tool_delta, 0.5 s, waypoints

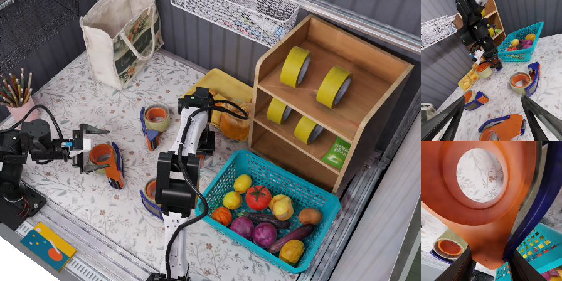R -48 1147 770, -3 100 4, 100 3 3, 47. L -302 1054 735, 97 21 15, 4 46 -89, 90. Camera 1248, 0 81 59, 100 1 0

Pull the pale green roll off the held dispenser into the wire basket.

R448447462543518483455 L539493527510526510500
